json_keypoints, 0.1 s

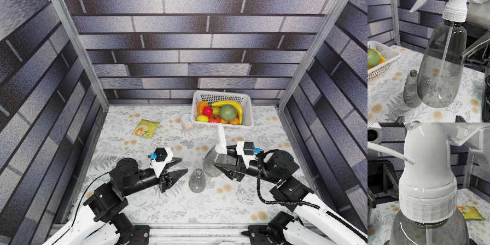R 185 -58 329, 34 94 2, 94 -34 1, 62. L 155 74 318, 42 -90 -14, -90 -43 8, 45. Camera -121 66 884, 63 0 -77, 0 -100 0
{"right": {"points": [143.8, -170.5, 326.5, 146.1, -43.8, 328.6, 222.9, -71.5, 329.7]}, "left": {"points": [104.2, 181.6, 334.3, 125.4, 59.8, 320.4, 184.1, 88.3, 315.0]}}

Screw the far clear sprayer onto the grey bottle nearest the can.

{"right": {"points": [151.3, -202.6, 323.7, 179.8, -84.3, 320.5, 217.3, -100.4, 319.6]}, "left": {"points": [110.8, 204.3, 321.3, 142.3, 85.0, 304.6, 198.1, 119.4, 295.4]}}
